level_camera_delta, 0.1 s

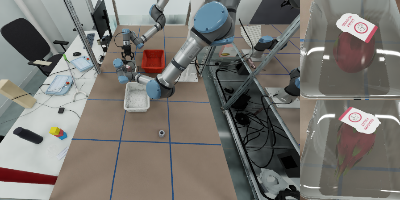R -266 923 1220, -1 90 -44, -100 0 2, 70. L -266 920 967, 0 89 45, 100 0 -1, 1. Camera 1022, -2 81 58, 100 2 0

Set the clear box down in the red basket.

R501446497499499500499 L501446505501501500499
